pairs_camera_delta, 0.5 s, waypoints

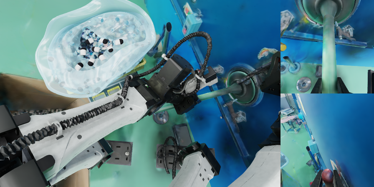R 325 -82 314, 17 -83 52, 97 23 5, 15. L 186 17 459, 82 14 56, 24 80 -55, 21. Camera 1071, -4 -32 -95

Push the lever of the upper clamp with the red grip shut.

R: position x=-2 y=+1 z=+3 rotation rx=+0.8 ry=+2.6 rz=-1.7 grip=+12 | L: grip=-21
